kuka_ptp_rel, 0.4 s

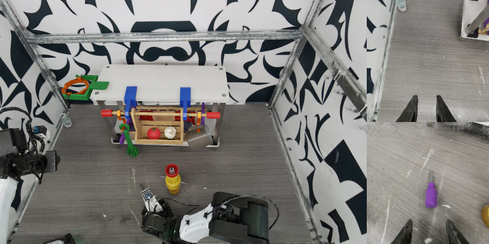R joints 78 101 36 21 37 29, 176 46 37, 70 45 -56, 54 -84 1, 45. L joints 17 61 66 -59 7 11, 268 367 229, 57 6 -82, 9 -100 -1, 25. Camera -110 -83 889, 63 0 -77, -1 -100 -1

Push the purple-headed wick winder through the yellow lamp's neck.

R: PTP_REL {A1 -1.20, A2 1.84, A3 1.58, A4 -0.38, A5 -0.02, A6 -0.17}
R: GRIP(44.6)
L: PTP_REL {A1 0.01, A2 -0.04, A3 -0.07, A4 0.02, A5 0.00, A6 0.00}
L: GRIP(24.1)
